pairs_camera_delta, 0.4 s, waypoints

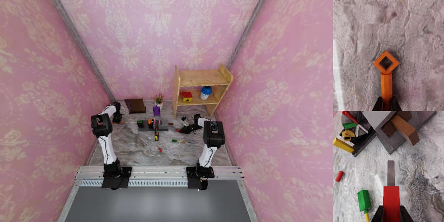R 131 182 929, -80 34 50, 43 -26 87, 19. L -489 116 1031, -25 60 76, -1 -78 62, 11. Camera 898, 0 -62 -79

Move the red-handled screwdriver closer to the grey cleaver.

R: position x=-84 y=+21 z=-29 rotation rx=-11.6 ry=-18.4 rz=-8.1 grip=-12 | L: position x=+0 y=+0 z=+0 rotation rx=-0.1 ry=+0.0 rz=+0.0 grip=-9
